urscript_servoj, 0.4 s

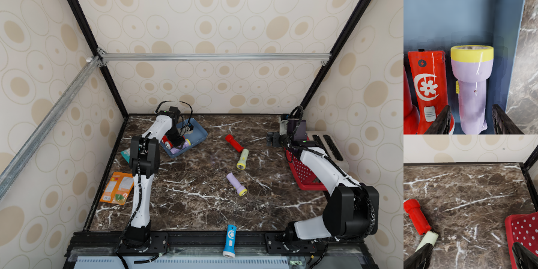R joints 0 84 62 -20 3 1, 422 -306 189, 74 -3 -67, -3 -100 2, 93. L joints -11 135 117 -66 7 42, 472 194 53, 8 -14 -99, -80 -60 2, 46. Camera -124 68 879, 63 -1 -78, 0 -100 1
servoj([0.0086, 1.4594, 1.0795, -0.3474, 0.0508, 0.0135]) # right
rq_move(0) # right
servoj([-0.1834, 2.3644, 2.0483, -1.1517, 0.1188, 0.7292]) # left
rq_move(129) # left

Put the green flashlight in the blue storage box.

servoj([-0.0407, 1.6916, 1.4062, -0.6920, 0.0191, 0.0043]) # right
servoj([-0.2664, 2.2467, 2.0633, -1.2010, 0.1248, 0.5259]) # left
rq_move(131) # left
